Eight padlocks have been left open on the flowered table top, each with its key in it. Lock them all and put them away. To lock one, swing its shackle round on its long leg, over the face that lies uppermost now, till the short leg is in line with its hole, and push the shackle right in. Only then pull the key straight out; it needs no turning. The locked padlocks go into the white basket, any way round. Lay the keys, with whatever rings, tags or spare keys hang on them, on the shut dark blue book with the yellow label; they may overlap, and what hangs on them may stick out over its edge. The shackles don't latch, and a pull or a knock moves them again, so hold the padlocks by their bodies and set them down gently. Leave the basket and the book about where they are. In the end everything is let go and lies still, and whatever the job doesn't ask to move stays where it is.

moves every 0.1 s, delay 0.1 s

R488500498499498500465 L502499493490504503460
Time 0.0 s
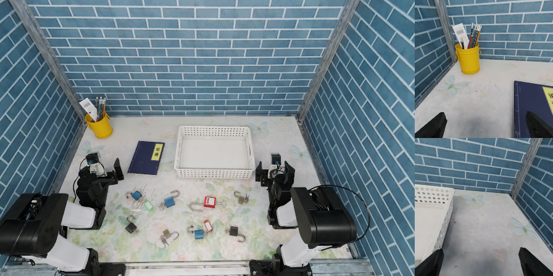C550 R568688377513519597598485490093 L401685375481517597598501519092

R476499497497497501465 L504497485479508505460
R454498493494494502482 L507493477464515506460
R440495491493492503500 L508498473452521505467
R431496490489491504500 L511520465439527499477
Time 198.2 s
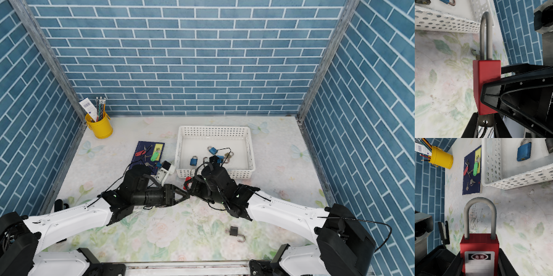C550 R486679346437560549568573499038 L485680337587545522549417474018

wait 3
R498499500
R498499500
R498499500
R498499500
R498498500
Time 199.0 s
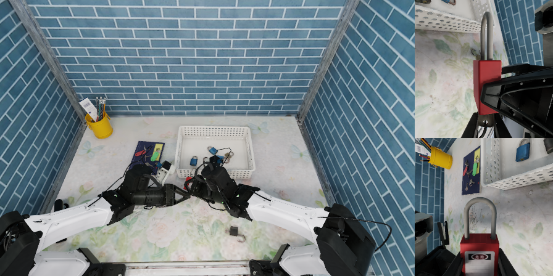C550 R486679347437560550568573499038 L485681337587545522549417475018

R498498500
R499498500
R499498500
R499498500
R499498500
R499498500
R499498500
R499498500
hold
R499498500
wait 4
L498498499502499499500
L497497497502498499500
L495498491503498499500
L493500484
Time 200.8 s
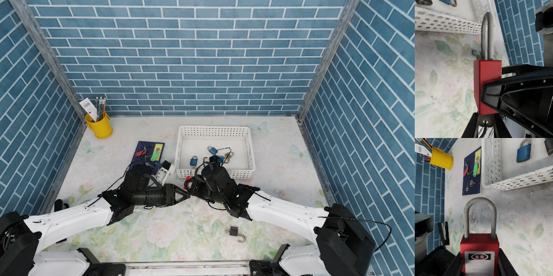C550 R486679347437559550568573500038 L485680337586545523550417475018

L493505475500501499500
R503502501 L495509469498504499500
R506502505500504499490 L497509470498505499500
R507502507501505499490 L498510471497506500500
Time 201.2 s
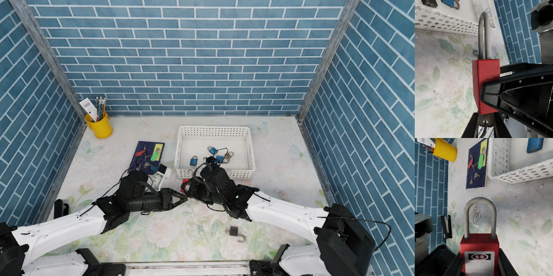C550 R483679343432559544567575503038 L483680333585544529551418475018

R508501509501506499490 L499509474497507500500
R509501510501507499490 L500509477496507500500
R505503504500503498490 L499507484497505500500
R505507498498500497490 L496508491497503500500
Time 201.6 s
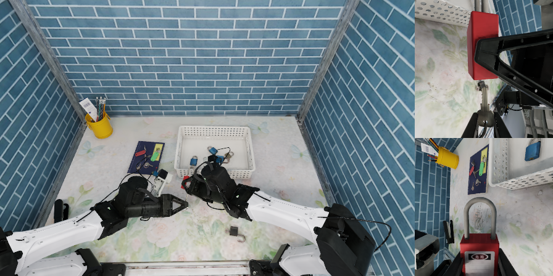C550 R484677347434556551565576501038 L484680328587544524549417473018

R504509495498499496490 L494508493
R504509495497499496490 L494508494
R503509494497499496490 L495506495
R502508495498498497490 L497502498
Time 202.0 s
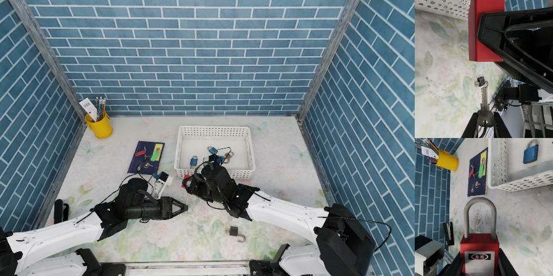C550 R485678347435557550566575500038 L484682326587544521549417474018

R501505496 L498501500
R500503497 L498502501
R500502497 L498502502
R499501498 L499502501
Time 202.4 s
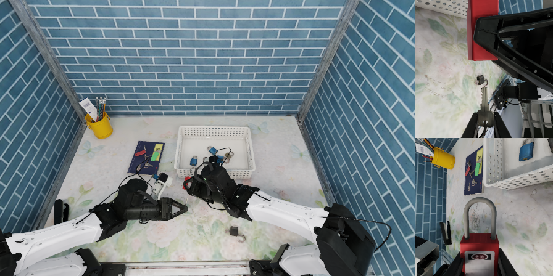C550 R486678346436559550567574499038 L483682326587544520548416474018

hold
hold
hold
R501501511502498497490 L493503510501498502500
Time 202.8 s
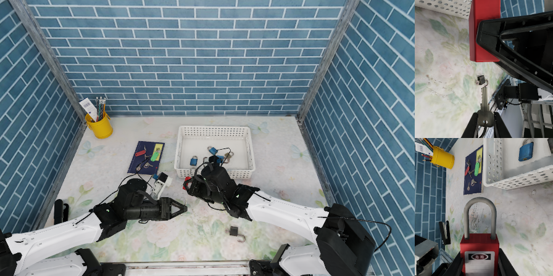C550 R486679346436559549568574500038 L483682326587544521548416474018

R501502523505496494490 L487505519501496503500
R502504547511491486490 L474508538502492507500
R500503566516486479490 L467511549503491509500
R499501579522479472490 L462511560503489513500
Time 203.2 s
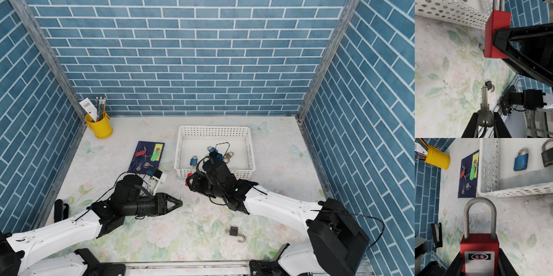C550 R488681358441563550575565508038 L475685336582549529555419480018

R499501582526473467490 L460509564504488515500
R500504581526467462490 L458510564503488517500
R502508580525464459490 L455512565502487519500
R504511579523462458490 L451516565500486521500
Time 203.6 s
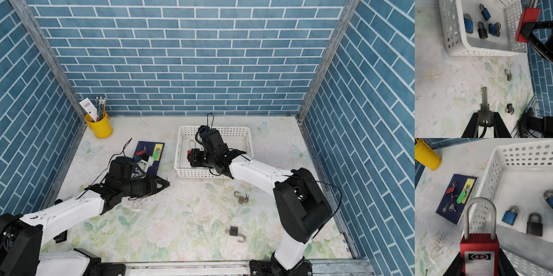C550 R487681386449568553586532541038 L461688357568559542569428490018

R506515576520462459490 L449517565498485522500
R506525565515465463490 L449519564497486521500
R506534555511469467490 L449521563496487520500
R505549533506475473490 L457525557495490518500
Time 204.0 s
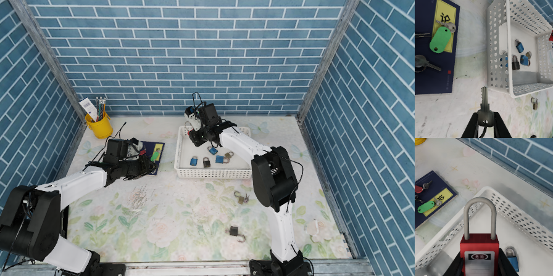C550 R488683412457573554572492569038 L446693378549571550581442504018

R504558519503480479490 L465529551495492516500
R504559507500487486490 L482532538496494512500
R502554505500492492490 L494534528496496509500
R502545506501497497490 L500528519498497506500
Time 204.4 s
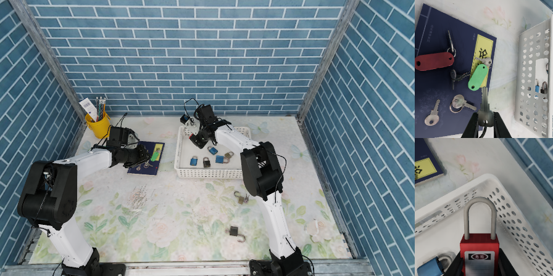C550 R489699415461579548556479580038 L438703390537579548587452513018

R502541506 L503520519500498504500
R501535506 L503508516503499503519
R500529506 L504501514503499502519
R500521506500501500514 L504500511503500502512
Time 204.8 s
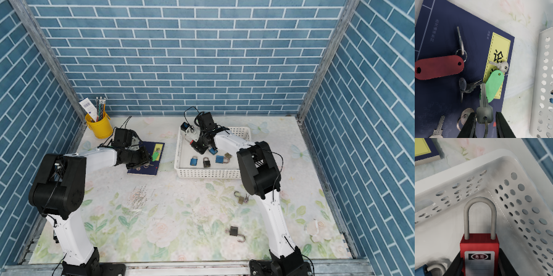C550 R489707415461579548554478581038 L438707393535581548588454515035

R501517505500501500513 L504500509
R501515504499501500512 L503501509
R502516502 L503501508
R503518500497501499500 L503501507
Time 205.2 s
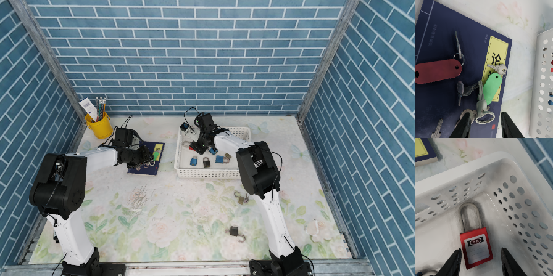C550 R488707417460577550554476580050 L438707394534580549588454514036

R503518500497501499500 L502501503
R503517500497501499500
R503513500
R501505500
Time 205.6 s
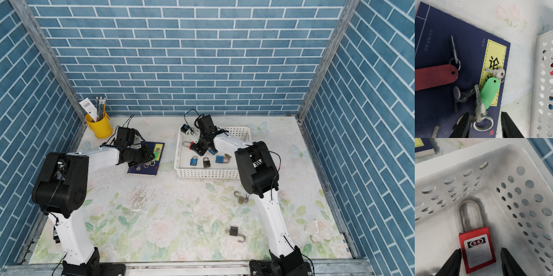C550 R489711416462579548554477581050 L438707395533580549588455514036

hold
R499497501
R499497501
R499497501
R499497500
R499497501
R499497501
R499497501
R499497500
R499497501
R499497500
R499497501
R499498500
R500498500
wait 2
R500486500 L498491498
R500473500 L496481496
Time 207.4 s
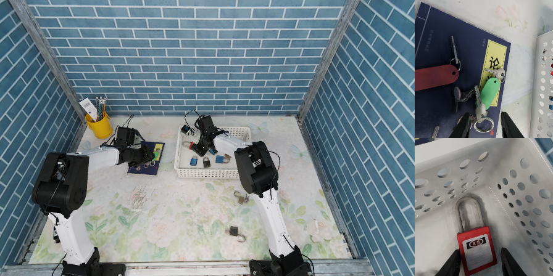C550 R489712417462579548555478581050 L438707395533580549588455514036

R500448499499500500509 L497464487500501499485
R501427498499500499508 L498448479502502497485
R505418487497498497505 L506434463505507494491
R510419476494497495500 L513433449506511491500
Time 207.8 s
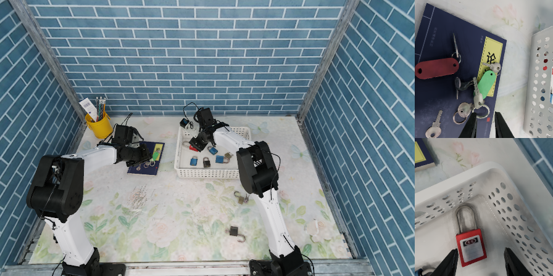C550 R488696419461579548555478581058 L439697392535579550588454512021

R520444451490496492500 L520446433505515490500
R527469432486495489500 L524458426503517489500
R534497412483493485500 L528463424503519489500
R534509406483491484500 L530461425503520488500
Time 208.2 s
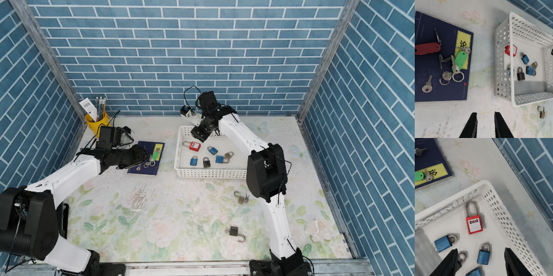C550 R493680409464583543553480582058 L443681376546572552584446500021

R532516404484489483500 L527463432503518489500
R531515407485489482500 L524467438502516491500
R532513410486488482500 L518479449500512494500
R534513409487488481500 L514488458498509496500
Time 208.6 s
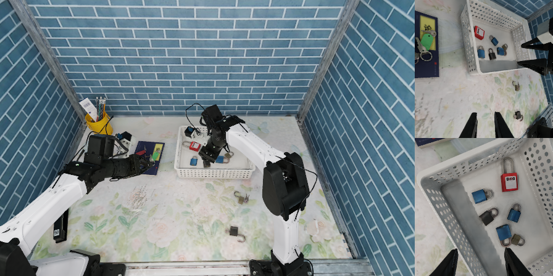C550 R503683378475594524543488590058 L452667357562562548577438482021

R537514408487488480500 L507497472497506497500
R539514407486488480500 L503502481497503498500
R539514408487488480500 L501504487497502498500
R541515408487488479500 L501503489498502499500
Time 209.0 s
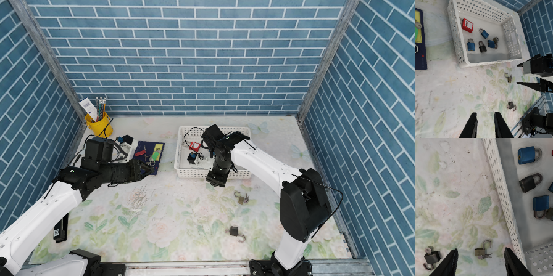C550 R512686351489599512531492595058 L453666353564562545575437481021

R541518410488489480500 L501501490499502498500
R541521414489490481500 L501500490
R536530434491494483500 L501500491
R530538451492496484500 L501499495
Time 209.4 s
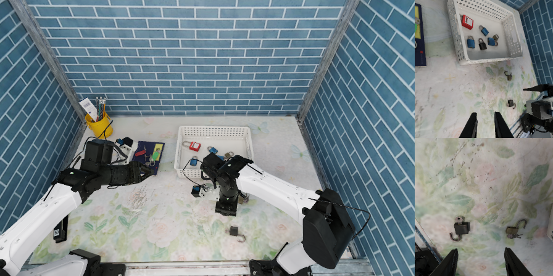C550 R519690329500600504519496598058 L453666351565562544575436480021

R521540473494498487500 L501500498
R514539486496498490500
R509527494498498493500
R508516495498498495500
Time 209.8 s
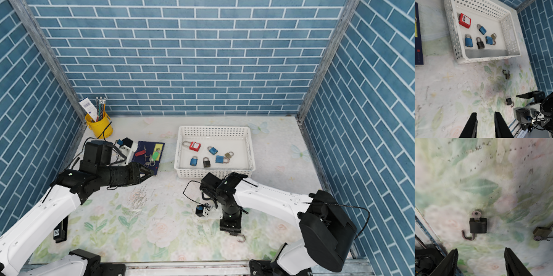C550 R524701321510599499516500599058 L454666350566561544574436480021

R508508494498498496500
R510506492498498495500
R511506491497498495500
R512505490497498494500
